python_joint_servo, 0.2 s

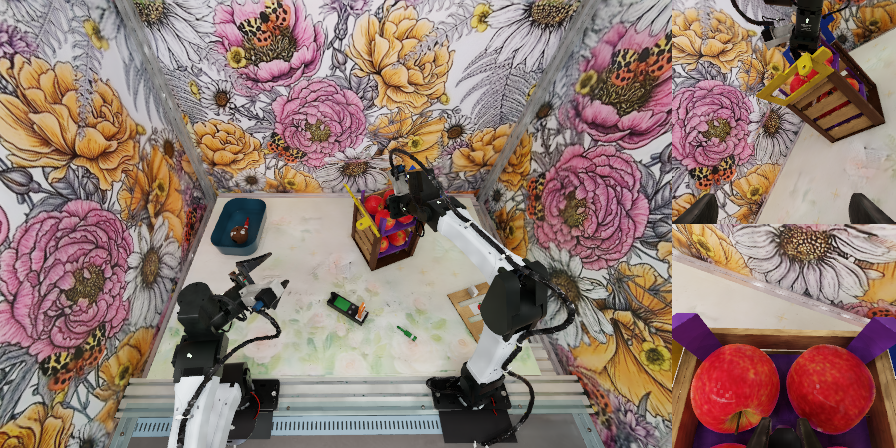R joints 19 104 95 -29 -3 -2, 492 -119 237, 72 31 -62, 39 -92 0, 16. L joints 4 24 30 -11 47 51, 209 198 295, 73 -69 -4, -48 -46 -75, 77. Camera -138 63 879, 64 -1 -77, 0 -100 1
right.servo_j([0.336, 1.815, 1.651, -0.502, -0.055, -0.029])
right.gripper.move(0.016)
left.servo_j([0.066, 0.413, 0.531, -0.186, 0.824, 0.896])
left.gripper.move(0.077)

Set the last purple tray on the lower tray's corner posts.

right.servo_j([0.335, 1.775, 1.520, -0.371, -0.052, -0.033])
right.gripper.move(0.010)
